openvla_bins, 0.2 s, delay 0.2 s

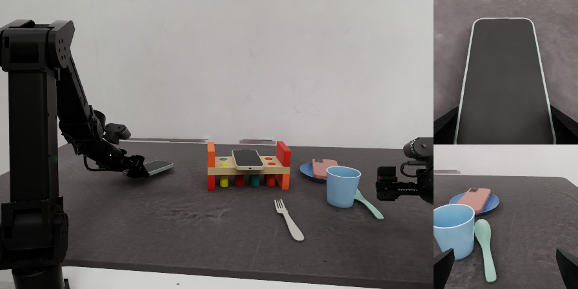R 371 68 596, 14 -5 99, 99 1 -14, 88. L -231 79 885, 46 45 77, 82 13 -56, 74. Camera 346, 0 -96 -27

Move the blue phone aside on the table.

128 128 128 128 128 128 255 127 133 129 128 126 126 98
